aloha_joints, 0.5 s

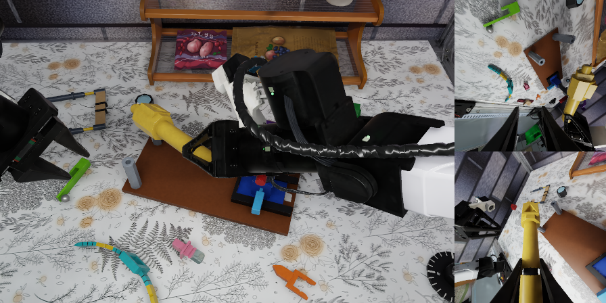R joints 46 81 55 -6 -17 37, 262 34 192, 35 77 -53, 45 -63 -63, 26. L joints -7 78 73 -74 25 -53, 249 204 189, 12 -44 -89, 66 -63 41, 37. Camera -30 4 590, 59 -2 -81, -2 -100 1
[-0.117, 1.364, 1.272, -1.289, 0.443, -0.921, 0.39, 0.803, 1.422, 0.961, -0.110, -0.294, 0.641, 0.27]

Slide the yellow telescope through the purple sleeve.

[-0.124, 1.368, 1.270, -1.287, 0.451, -0.874, 0.56, 0.795, 1.243, 0.773, -0.136, -0.489, 0.360, 0.00]
